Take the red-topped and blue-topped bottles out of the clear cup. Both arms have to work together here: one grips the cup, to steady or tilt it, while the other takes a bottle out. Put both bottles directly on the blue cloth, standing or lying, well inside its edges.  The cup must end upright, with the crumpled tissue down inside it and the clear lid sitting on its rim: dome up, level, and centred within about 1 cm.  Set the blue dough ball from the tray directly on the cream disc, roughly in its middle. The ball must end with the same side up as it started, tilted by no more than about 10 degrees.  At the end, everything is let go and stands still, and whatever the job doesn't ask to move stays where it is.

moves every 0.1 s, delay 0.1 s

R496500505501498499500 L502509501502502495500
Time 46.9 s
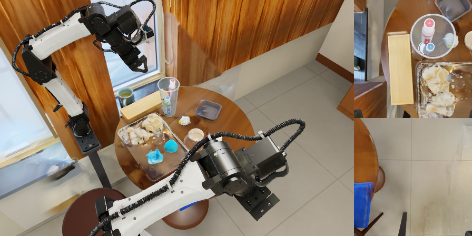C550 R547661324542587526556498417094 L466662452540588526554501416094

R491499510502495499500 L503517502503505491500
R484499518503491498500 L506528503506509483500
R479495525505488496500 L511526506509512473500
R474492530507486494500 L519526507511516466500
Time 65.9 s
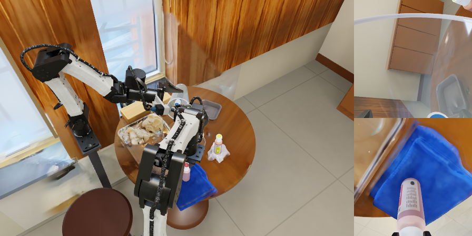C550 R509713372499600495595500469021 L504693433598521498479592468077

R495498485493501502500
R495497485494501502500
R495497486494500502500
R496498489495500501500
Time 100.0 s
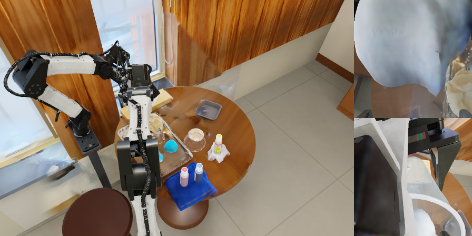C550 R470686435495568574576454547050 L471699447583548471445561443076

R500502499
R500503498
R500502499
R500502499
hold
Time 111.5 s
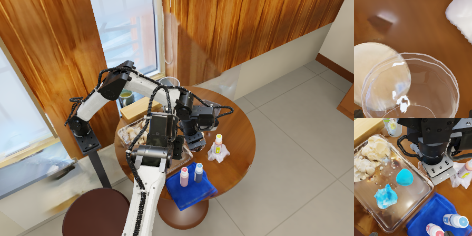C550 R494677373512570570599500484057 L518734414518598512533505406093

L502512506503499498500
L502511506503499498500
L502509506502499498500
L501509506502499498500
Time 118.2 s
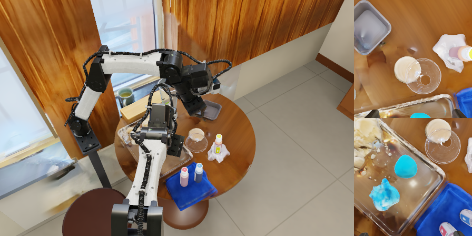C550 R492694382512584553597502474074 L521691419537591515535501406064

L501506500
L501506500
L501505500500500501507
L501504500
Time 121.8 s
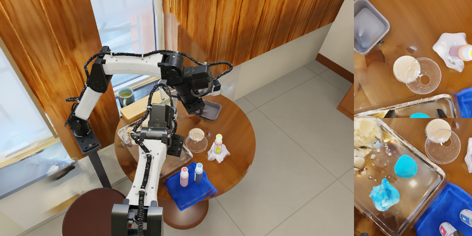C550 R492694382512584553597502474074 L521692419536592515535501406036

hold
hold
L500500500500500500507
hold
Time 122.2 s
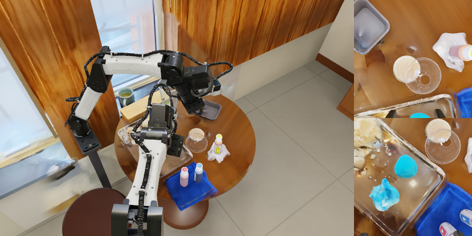C550 R492694382512584553597502474074 L521692419536592515535501406032

hold
L500500500500500500507
hold
hold
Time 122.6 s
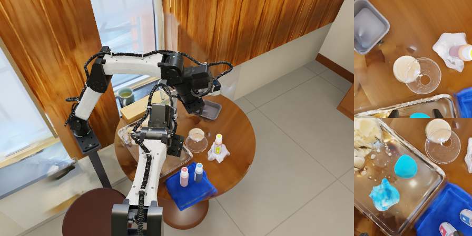C550 R492694382512584553597502474074 L521692419536592515535501406029

L500500500500500500507
hold
hold
L499509497500500501540
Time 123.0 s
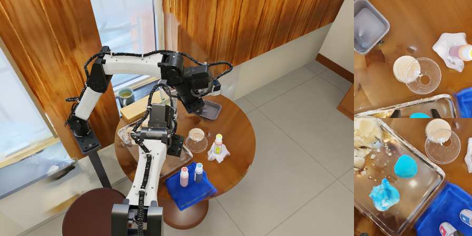C550 R492694382512584553597502474074 L521692419536592515535501406026

L497518494499501503540
L495534490498502506540
L492549485497503509529
L491557481496503510519
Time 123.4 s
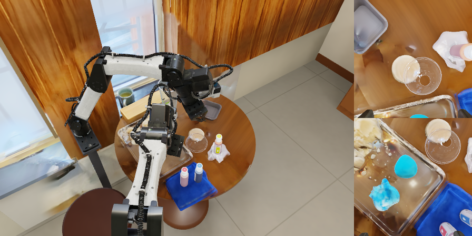C550 R492694382512584553597502474074 L520696418534593514534501406081

L492558479495503510505
L493549482495502508500
L494539485496502506500
L495524490497501503500
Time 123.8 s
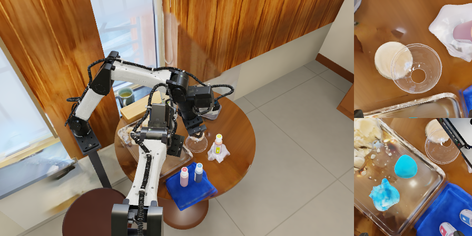C550 R492694382512584553597502474074 L518712413526596510531501405093

L496515494498500502500
L495510496
L494510497
L493510497499500503500
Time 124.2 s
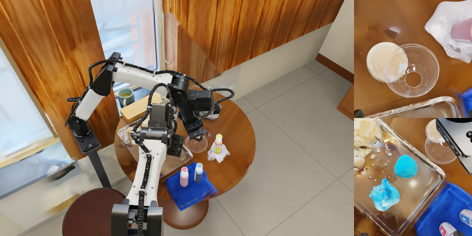C550 R492694382512584553597502474074 L519714412526596509531500405093

L492510497499500503500
L493509498499500503500
L495505498
L498500499
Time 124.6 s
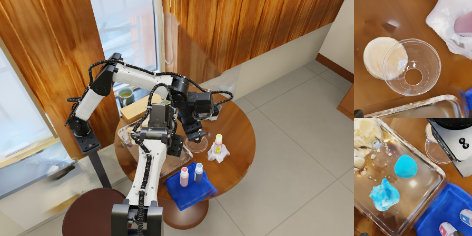C550 R492694382512584553597502474074 L518717411524597508531500405093

hold
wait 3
L504508502502500501500
L509518504504500502500
L513527506506500503500
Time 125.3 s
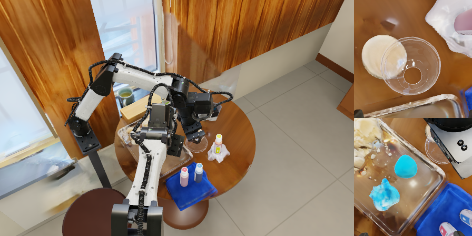C550 R492694382512584553597502474074 L517718411523597508531500405093

L517531507507500504500
L517522508506500501500
L514512507505500498500
L510507507504500496500
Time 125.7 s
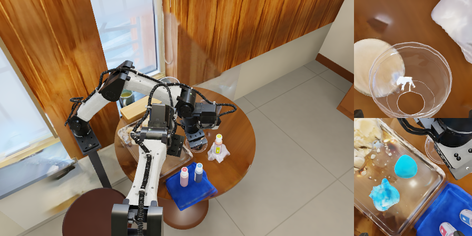C550 R492694382512584553597502474074 L519730412516598511531505405093

L509509507504500496500
L505514507504500498500
L503516508504500499500
L503515507504500499500
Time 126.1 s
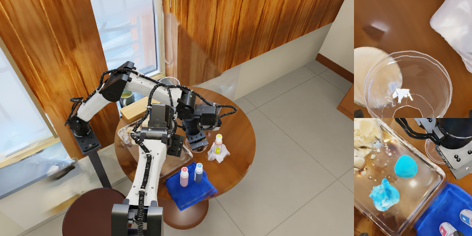C550 R492694382512584553597502474074 L521732412519598511531504405093

L503515508504500500500
L502514508503500500500
L502513507503501501500
L501511507503500501500
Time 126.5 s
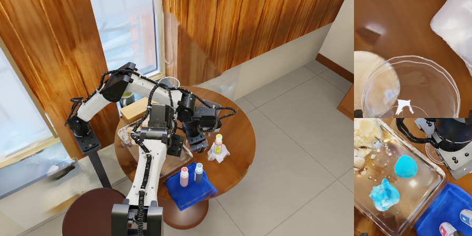C550 R492694382512584553597502474074 L521735412520597511531504405093

L501510507503501501500
L501508507503501501500
L500507507503501501500
L499506507503501501500
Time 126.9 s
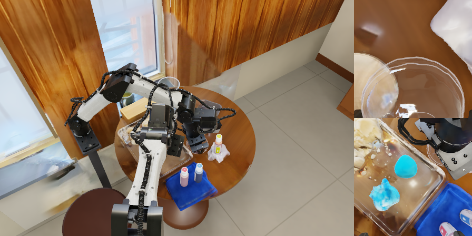C550 R492694382512584553597502474074 L522736412520597511531504405093

L499507507503501501500
L499506507503501501500
L500504506503501501500
L500503505503500501500
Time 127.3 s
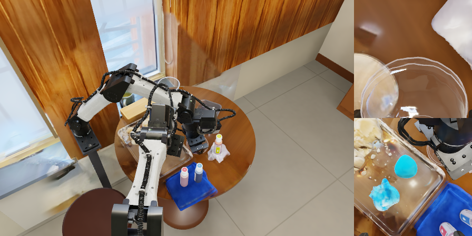C550 R492694382512584553597502474074 L521737412520597512530505405093

L500502504
L500501503
hold
hold
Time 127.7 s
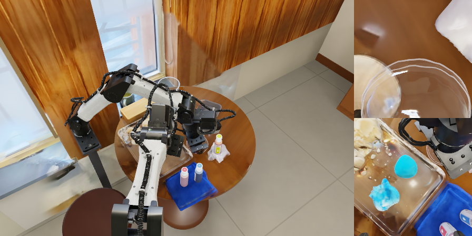C550 R492694382512584553597502474074 L521737413520597513530506405093

hold
hold
hold
hold
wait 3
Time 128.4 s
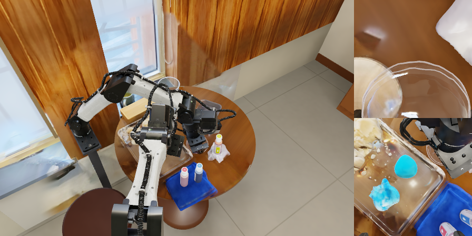C550 R492694382512584553597502474074 L522737413520597514530507405093

hold
L500500500500500500495
L499500500500500500495
L499501500500500500492
L499500500500500500495
L499501500500500500495
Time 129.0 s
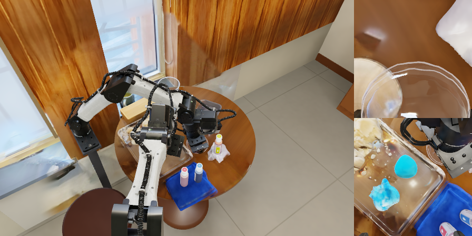C550 R492694382512584553597502474074 L522737413520597514530507405091

L499500500500500500506
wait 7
L498501500
L498501500
hold
L498501500
L498501500
L498492500
L498484500
L499461500
L499438500500500499500
L502412499500500494500
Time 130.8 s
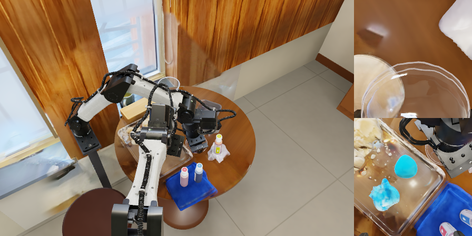C550 R492694382512584553597502474074 L521736413518597515530509405091

L506393498500501487500
R500504504499501500500 L502382498500501482500
R500508508498503501500 L501373497500501479500
R500514514496505501500 L498372500500501477500
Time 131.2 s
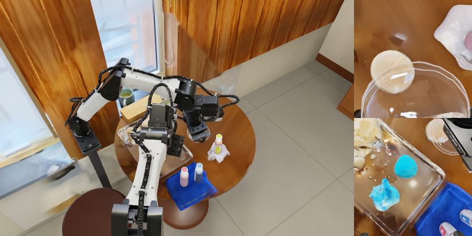C550 R492694383512584553597502474074 L523711415526595516532508405091

R500520519494507502500 L494377504500502478500
R500525525493510502500 L476400523499502486500
R501527528492512502500 L463419541498502492500
R502529529491513501500 L450445558496502500500
